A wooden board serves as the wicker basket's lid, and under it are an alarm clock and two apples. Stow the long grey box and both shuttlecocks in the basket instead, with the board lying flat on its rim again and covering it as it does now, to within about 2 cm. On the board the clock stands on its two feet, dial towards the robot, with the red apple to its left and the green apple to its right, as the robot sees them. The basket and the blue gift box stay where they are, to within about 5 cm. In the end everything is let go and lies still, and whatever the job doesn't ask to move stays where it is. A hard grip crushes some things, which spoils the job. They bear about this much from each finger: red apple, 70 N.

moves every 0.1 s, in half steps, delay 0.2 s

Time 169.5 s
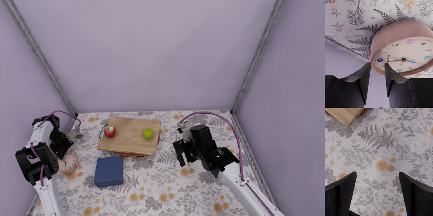C545 R524666345465569564588500548077 L355712365502600493575493434025

L492504511508500503500
L492504511508500503500
L494504513508500503500
L494502513508500503500
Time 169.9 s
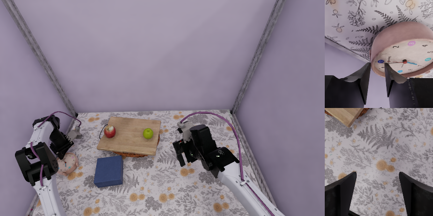C545 R524666345465569564588500548077 L355712365502600493575494434025

L494502511508500503493
L494502511508500503493
L492502513508500503477
L494502511506500503481
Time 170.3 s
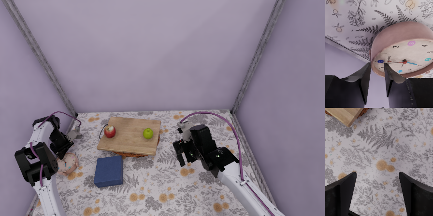C545 R524666345465569563588500548077 L355712365501600494575495434021

L499502508504500501489
L502502500
L502478500
L502454500
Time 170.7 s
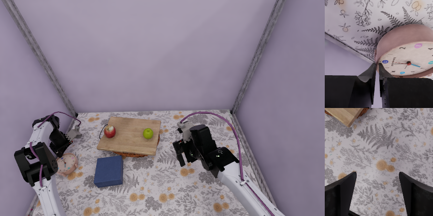C545 R524666345465569563588500548077 L354711367499600497575498434005

L502428500
L502404502
L505422495
L513454482491500495497
L516486472485500492497
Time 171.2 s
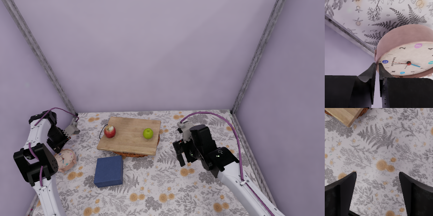C545 R524666345465569563588500548077 L352701371496600504575505434005

L516498474485500492497
L511494481491500493497
L510486487495500495497
L507482491
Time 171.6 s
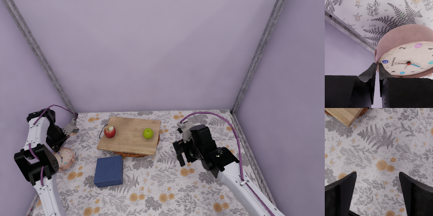C545 R524666345465569563588500548077 L353701369499600499575500434005

L507488493
L505498493
L505506493
L503508496
